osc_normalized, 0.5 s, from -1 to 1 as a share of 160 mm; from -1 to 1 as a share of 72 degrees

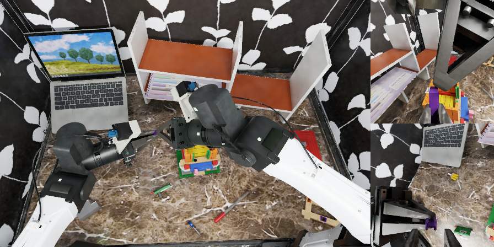R 282 77 323, 37 72 -59, 41 -69 -59, 31. L 284 111 296, 41 -91 -12, -91 -38 -17, 9. Camera 22 40 818, 49 -2 -87, -3 -100 1

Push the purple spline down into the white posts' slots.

[0.001, 0.005, -0.006, 0.000, 0.000, 0.000, 0.33, -0.003, 0.000, -0.002, 0.001, 0.003, 0.000, 1.00]
